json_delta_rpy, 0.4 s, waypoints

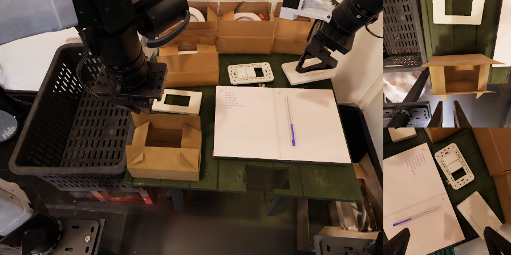R 377 -193 150, 15 36 -92, 93 -36 1, 95. L 204 125 165, 8 0 -100, -6 -100 0, 16. Camera -78 -1 552, 53 8 -84, 8 -100 -4

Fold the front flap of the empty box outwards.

{"right": {"position": {"x": 34.3, "y": 73.0, "z": -50.0}, "rotation": {"roll": 1.6, "pitch": -0.1, "yaw": 27.6}}, "left": {"position": {"x": -11.6, "y": -31.0, "z": -30.0}, "rotation": {"roll": 0.1, "pitch": 5.2, "yaw": 3.0}}}
